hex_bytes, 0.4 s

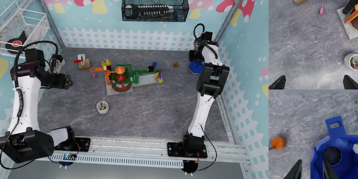R 401 745 747, 2 87 50, 100 0 -5, 32. L -346 617 454, 10 87 48, 98 -1 -18, 85. Camera 845, 1 83 56, 100 -1 0

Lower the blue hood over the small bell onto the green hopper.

7F97FB80F800800800A74805801803800800800139
